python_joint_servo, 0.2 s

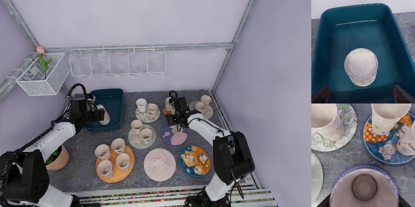R joints 16 98 68 -25 0 0, 423 -185 111, 55 16 -82, 28 -96 0, 70. L joints -5 94 64 -10 0 0, 465 267 157, 76 -6 -65, -8 -100 0, 84. Camera -63 -49 818, 65 -4 -76, -6 -100 0
right.servo_j([0.271, 1.703, 1.192, -0.437, -0.004, -0.008])
right.gripper.move(0.070)
left.servo_j([-0.083, 1.635, 1.125, -0.183, 0.000, -0.002])
left.gripper.move(0.084)

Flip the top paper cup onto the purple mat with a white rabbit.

right.servo_j([0.272, 1.714, 1.191, -0.419, -0.005, -0.001])
right.gripper.move(0.064)
left.servo_j([-0.086, 1.675, 1.152, -0.167, -0.001, -0.007])
